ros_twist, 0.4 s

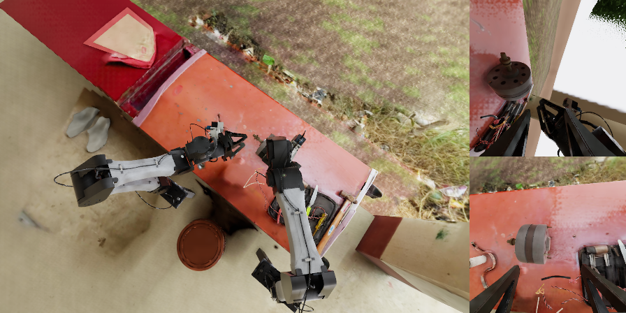R 376 -5 168, 53 9 -84, -1 -99 -11, 92. L 330 138 189, 86 -47 -20, 28 11 95, 50. Camera 124 16 894, 19 15 -97, 63 -78 0

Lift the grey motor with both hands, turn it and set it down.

right_twist: {linear: {x: -0.004, y: -0.012, z: 0.005}, angular: {x: 0.00, y: 0.00, z: -0.02}}
right_gripper: {position: 0.092}
left_twist: {linear: {x: -0.016, y: -0.006, z: 0.008}, angular: {x: 0.00, y: -0.02, z: -0.03}}
left_gripper: {position: 0.050}
